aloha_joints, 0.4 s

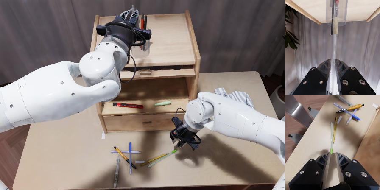R joints -3 -45 -21 -91 19 6 60, 407 -123 86, -11 28 -96, 85 52 5, 16. L joints -40 -50 21 -109 56 6 -48, 583 37 590, 97 -25 -3, 25 97 -7, 8. Camera 9 -3 983, 58 2 -81, 0 -100 -3
[-0.691, -0.880, 0.372, -1.903, 0.980, 0.100, -0.838, 0.09, -0.046, -0.780, -0.363, -1.592, 0.332, 0.113, 1.053, 0.18]

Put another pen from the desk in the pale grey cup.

[-0.616, -0.920, 0.368, -1.767, 1.107, 0.124, -0.729, 0.00, -0.101, -0.821, -0.367, -1.505, 0.366, 0.090, 1.048, 0.18]
